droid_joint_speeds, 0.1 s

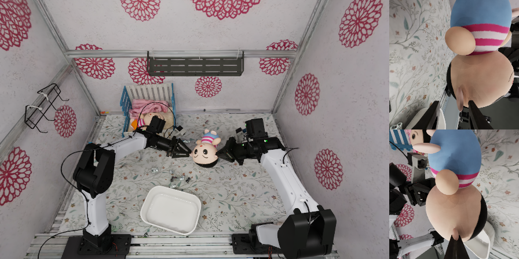R joints 7 76 67 -52 -42 40, 285 -157 236, 29 71 -64, -22 -60 -77, 1. L joints -24 117 83 -25 71 -28, 334 -26 168, -24 -93 -29, -16 -26 95, 35. Camera -129 -67 889, 64 1 -77, 0 -100 -2

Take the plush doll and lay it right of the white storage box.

[0.00, 0.00, 0.00, 0.00, 0.00, 0.00, 1.00, 0.34, 0.16, 0.52, -1.38, 0.10, 1.09, 0.61]
